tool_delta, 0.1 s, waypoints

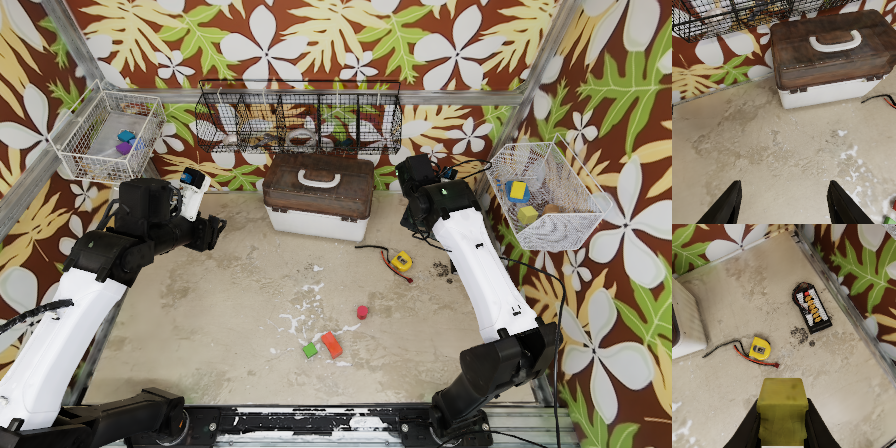R 216 597 469, 33 82 47, 86 -5 -51, 28. L -269 552 446, 22 62 75, 94 6 -33, 57. Camera 898, 0 78 62, 100 0 0

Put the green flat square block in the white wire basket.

R523512498499504501472 L470522510496490507501
